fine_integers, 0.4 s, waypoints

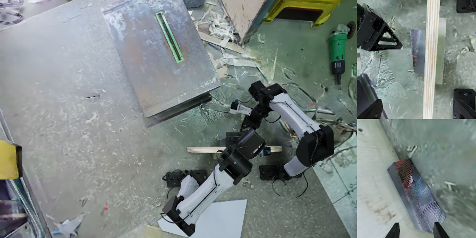R 218 -43 86, -54 42 -73, 54 -49 -69, 40. L 144 38 234, 9 -29 -95, -99 4 -11, 84. Camera 192 263 1072, 10 -1 -100, -7 -100 0
21793,-4334,8567,-22139,-10095,4456,4000,14383,3802,23368,20460,-21647,4213,8440

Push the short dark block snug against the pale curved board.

23426,-4185,8041,-22357,-10452,3600,4046,14110,3994,23271,20453,-21640,4030,8512
